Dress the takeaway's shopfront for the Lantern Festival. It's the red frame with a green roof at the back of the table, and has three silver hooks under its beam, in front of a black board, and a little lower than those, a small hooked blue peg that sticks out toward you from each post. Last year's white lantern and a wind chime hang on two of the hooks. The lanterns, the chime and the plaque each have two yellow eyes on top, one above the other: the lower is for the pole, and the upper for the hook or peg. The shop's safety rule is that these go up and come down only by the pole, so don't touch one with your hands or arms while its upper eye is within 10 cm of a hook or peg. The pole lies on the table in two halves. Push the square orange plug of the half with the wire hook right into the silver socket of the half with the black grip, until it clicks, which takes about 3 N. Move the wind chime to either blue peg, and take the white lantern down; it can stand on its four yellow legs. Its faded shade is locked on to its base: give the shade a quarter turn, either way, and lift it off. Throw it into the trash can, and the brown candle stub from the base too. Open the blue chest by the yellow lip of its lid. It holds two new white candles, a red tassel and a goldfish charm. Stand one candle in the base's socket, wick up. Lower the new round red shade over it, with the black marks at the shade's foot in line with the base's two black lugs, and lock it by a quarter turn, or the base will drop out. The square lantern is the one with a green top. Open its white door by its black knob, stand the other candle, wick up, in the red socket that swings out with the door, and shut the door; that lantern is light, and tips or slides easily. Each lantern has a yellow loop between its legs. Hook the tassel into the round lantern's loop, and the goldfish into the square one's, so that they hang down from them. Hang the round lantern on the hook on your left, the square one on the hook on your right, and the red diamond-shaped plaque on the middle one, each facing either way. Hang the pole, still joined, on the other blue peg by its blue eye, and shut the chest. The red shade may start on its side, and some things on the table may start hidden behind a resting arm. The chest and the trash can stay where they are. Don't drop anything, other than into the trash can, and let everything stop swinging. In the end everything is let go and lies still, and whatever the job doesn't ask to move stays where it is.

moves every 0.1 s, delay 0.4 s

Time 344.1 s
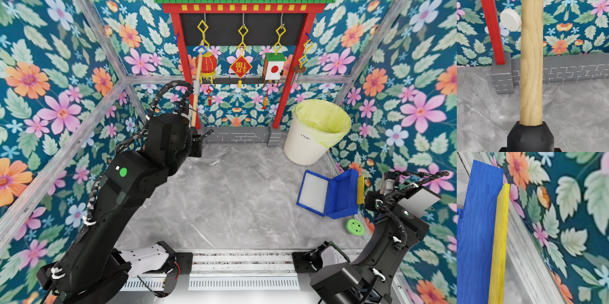C551 R647645313553565555584470455000 L472590342509544590600498490024

L503500509
L503501512
L502503511
L501502510499498501490
L501501510
L501500509
L501502510
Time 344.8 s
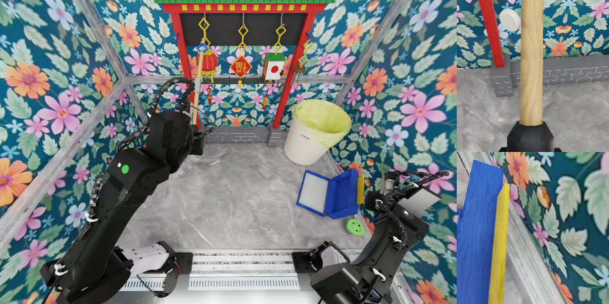C551 R647645313553565555584470455000 L473589344509543590600499490024

L501502511499498500490
L501501509
L501502507
L500503504
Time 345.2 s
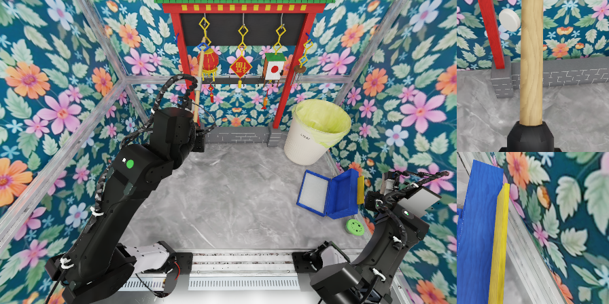C551 R647645313553565555584470455000 L473589346508544590600499491024

L499502503
L499502503
L499502503
L499503502
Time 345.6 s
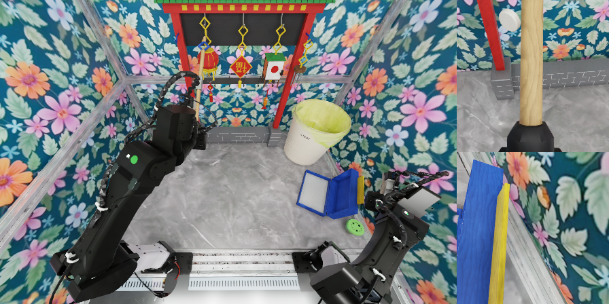C551 R647645313553565555584470455000 L474588348508544590600499492024

L500503502
L500502501
hold
L500503503499499500490
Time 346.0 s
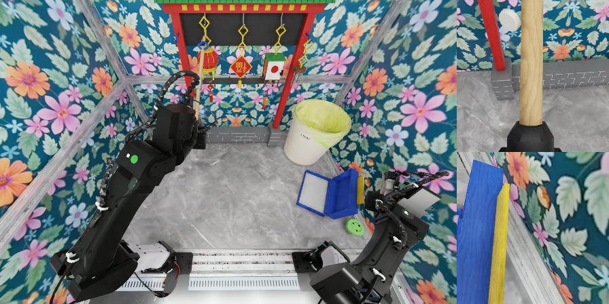C551 R647645313553565555584470455000 L474588348507544590600499492024

L500504506499498501490
L500507506498498501490
L499508505498499502490
L497507502
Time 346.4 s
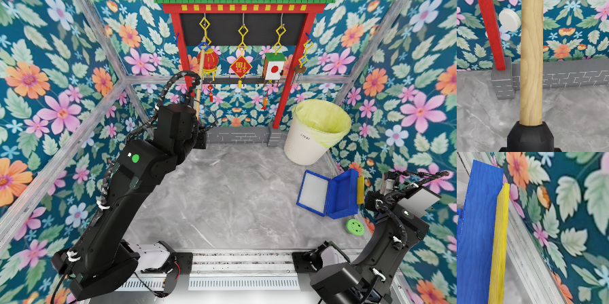C551 R647645313553565555584470455000 L474589349507544589600499492024

L496508499498499502490
L497511497497500502490
L498511495498500502490
L498510495
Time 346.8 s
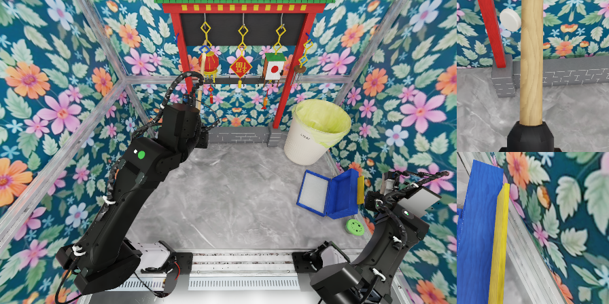C551 R647645313553565555584470455000 L474591350506546589600500494024

L497506495
L497503495
L497505495
L497505495
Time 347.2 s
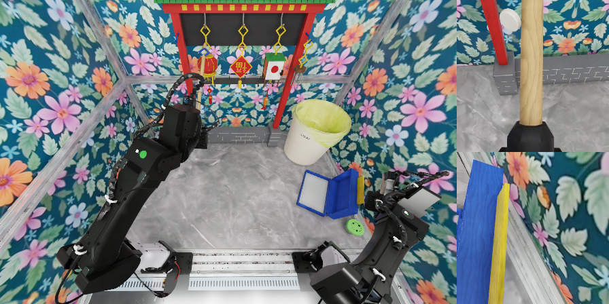C551 R647645313553565555584470455000 L474593351505547588600501494024

L497505495
L498504496
L499503497
L499503498
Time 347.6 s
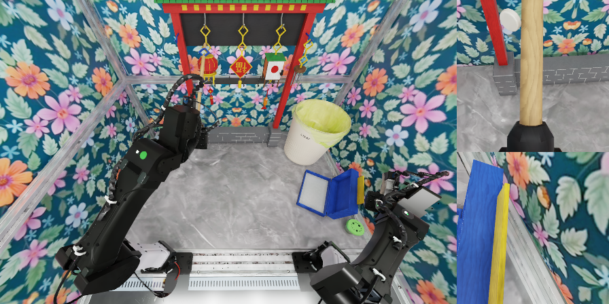C551 R647645313553565555584470455000 L474593351505547588600501494024

L499503498
L499503499
L499503499
L499503499
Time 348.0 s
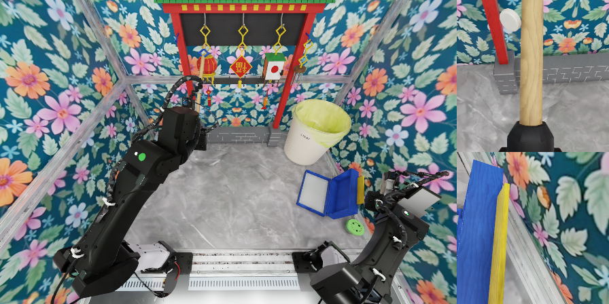C551 R647645313553565555584470455000 L473593350505547588600501494024

L499502499
hold
hold
hold
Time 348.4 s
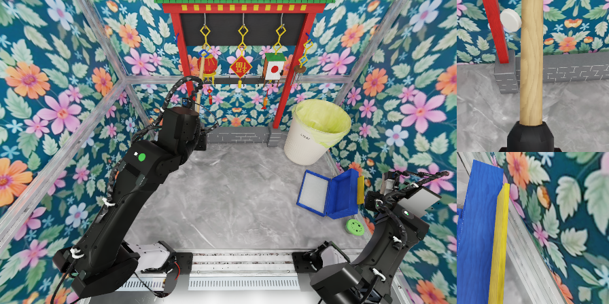C551 R647645313553565555584470455000 L473593350505547588600501494024

hold
hold
hold
hold
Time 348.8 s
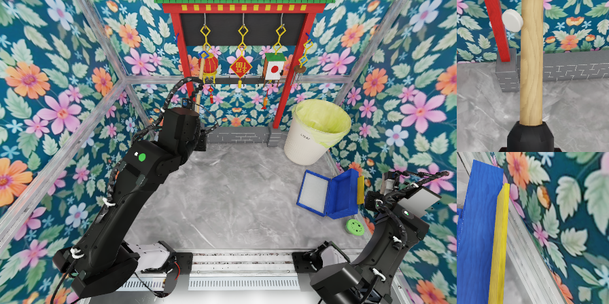C551 R647645313553565555584470455000 L473594350504548588600502495024

hold
L502503498499501500490
L503506495
L501508493498501501490
L500510491
L498508491498501500490
L498507491
L499504492
L500504492
